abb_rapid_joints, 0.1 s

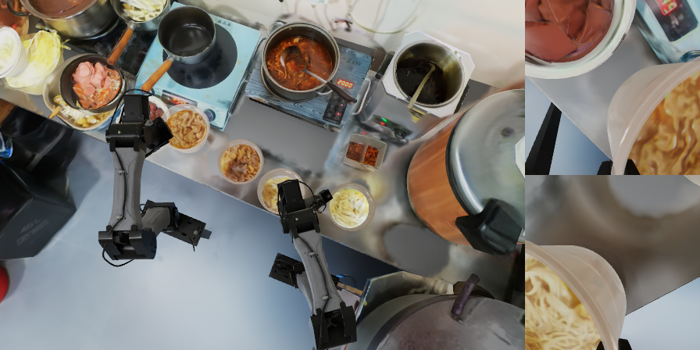R joints 36 62 45 -59 7 74, 176 -120 101, 25 5 -97, -60 -77 -20, 8. L joints 23 67 69 -75 6 -31, 217 310 194, 29 3 -96, 77 -60 22, 8. Camera 21 -86 1267, 18 8 -98, 37 -93 0
T_ROB_R: MoveAbsJ [35.6,62.4,45.4,-58.8,6.8,74.2], vmax, fine, tool0;
T_ROB_R: g_MoveTo 7.7;
T_ROB_L: MoveAbsJ [23.3,67.2,68.9,-75.0,5.8,-30.8], vmax, fine, tool0;
T_ROB_L: g_MoveTo 8.3;

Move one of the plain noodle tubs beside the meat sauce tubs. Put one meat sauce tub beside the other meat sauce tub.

T_ROB_R: MoveAbsJ [36.4,62.8,41.4,-50.9,8.6,77.8], vmax, fine, tool0;
T_ROB_R: g_MoveTo 0.0;
T_ROB_L: MoveAbsJ [6.6,73.6,83.8,-82.0,7.0,-35.4], vmax, fine, tool0;
T_ROB_L: g_MoveTo 0.0;
